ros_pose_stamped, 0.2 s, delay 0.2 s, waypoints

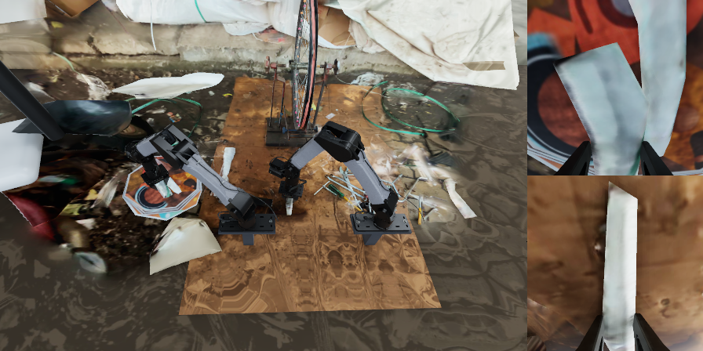R 196 66 15, 0 -2 -100, -24 -97 2, 27. L 253 664 49, 2 1 -100, 65 -76 1, 46. Camera -496 191 1057, 62 0 -78, 0 -100 0
right_pose: {position: {x: 0.1958, y: 0.0662, z: 0.0150}, orientation: {x: 0.993, y: -0.119, z: 0.003, w: 0.010}}
right_gripper: {position: 0.0271}
left_pose: {position: {x: 0.2535, y: 0.6643, z: 0.0487}, orientation: {x: 0.938, y: 0.346, z: 0.013, w: 0.000}}
left_gripper: {position: 0.0459}

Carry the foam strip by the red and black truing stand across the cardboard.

right_pose: {position: {x: 0.1962, y: 0.0773, z: 0.0132}, orientation: {x: 0.993, y: -0.115, z: 0.000, w: -0.003}}
right_gripper: {position: 0.0483}
left_pose: {position: {x: 0.2451, y: 0.6608, z: 0.0246}, orientation: {x: 0.939, y: 0.343, z: -0.001, w: -0.002}}
left_gripper: {position: 0.0516}
